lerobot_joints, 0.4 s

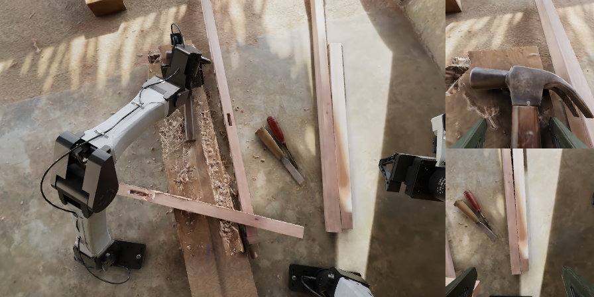R joints -13 78 98 -84 -7 -11, 278 -353 307, 46 1 -89, 1 -100 -1, 92. L joints -21 127 99 -19 -26 -24, 566 170 110, 74 18 -65, 24 -97 -1, 69. Camera 148 -13 771, 26 5 -96, 12 -99 -1
{"right_j1.pos": -12.8, "right_j2.pos": 78.0, "right_j3.pos": 98.0, "right_j4.pos": -83.7, "right_j5.pos": -6.6, "right_j6.pos": -11.4, "right_grip.pos": 100, "left_j1.pos": -21.0, "left_j2.pos": 126.8, "left_j3.pos": 99.1, "left_j4.pos": -18.6, "left_j5.pos": -25.8, "left_j6.pos": -24.2, "left_grip.pos": 75}

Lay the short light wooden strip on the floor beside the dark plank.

{"right_j1.pos": -12.8, "right_j2.pos": 78.0, "right_j3.pos": 98.0, "right_j4.pos": -83.7, "right_j5.pos": -6.6, "right_j6.pos": -11.4, "right_grip.pos": 100, "left_j1.pos": -21.3, "left_j2.pos": 124.1, "left_j3.pos": 103.8, "left_j4.pos": -25.5, "left_j5.pos": -24.4, "left_j6.pos": -21.6, "left_grip.pos": 75}
